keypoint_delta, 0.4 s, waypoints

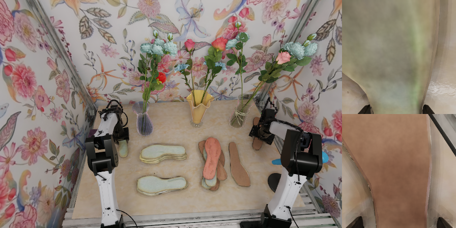R 500 868 551, 21 93 31, 84 -1 -54, 72. L -300 862 528, 0 100 -2, 98 1 21, 51. Camera 883, -2 76 65, 100 2 0

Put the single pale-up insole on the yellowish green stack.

R500500500503500498496500503 L577406410473500521528500485
